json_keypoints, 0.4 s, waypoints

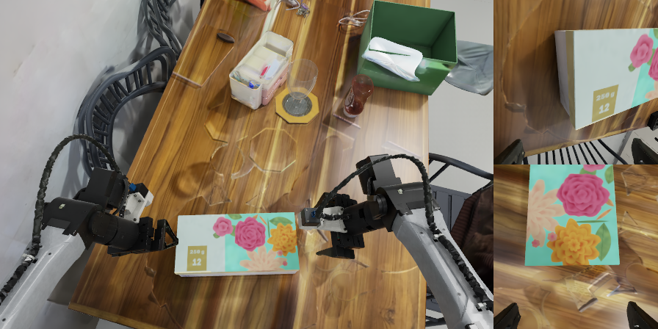R 272 -186 152, 2 56 -83, 100 0 2, 93. L 258 174 144, 0 -43 -90, -1 -90 43, 92. Camera 79 -26 897, 44 -1 -90, -3 -100 -1
{"right": {"points": [269.2, -252.9, 251.4, 215.4, -185.7, 150.6, 328.1, -186.1, 153.2]}, "left": {"points": [257.8, 225.8, 251.8, 257.4, 123.4, 167.8, 258.2, 224.5, 119.3]}}

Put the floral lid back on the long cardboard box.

{"done": true}
